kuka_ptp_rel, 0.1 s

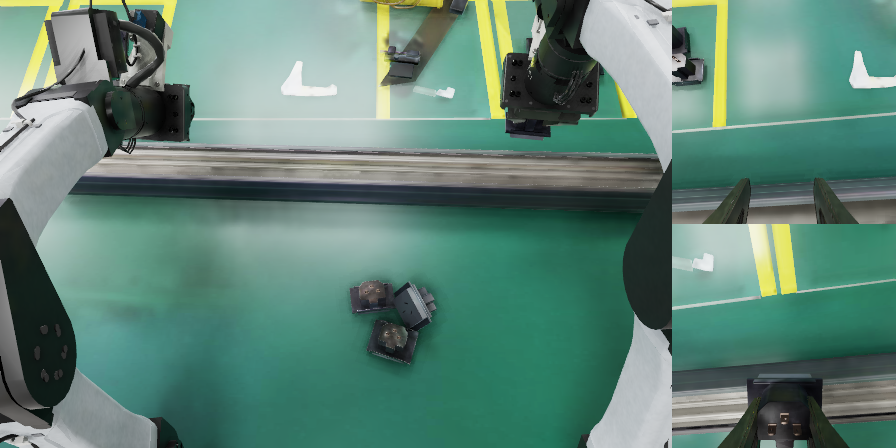R joints 6 116 103 -65 3 13, 437 -190 116, 21 -2 -98, -12 -99 0, 32. L joints 8 99 68 -20 8 11, 453 273 113, 64 -5 -77, -9 -100 -1, 45. Camera -5 1 699, 44 7 -89, 4 -100 -6

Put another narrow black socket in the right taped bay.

R: PTP_REL {A1 -1.40, A2 1.39, A3 1.25, A4 1.18, A5 -0.23, A6 -1.75}
R: GRIP(0.0)
L: PTP_REL {A1 -1.27, A2 -2.31, A3 -2.43, A4 -0.21, A5 -0.46, A6 -0.74}
L: GRIP(50.5)
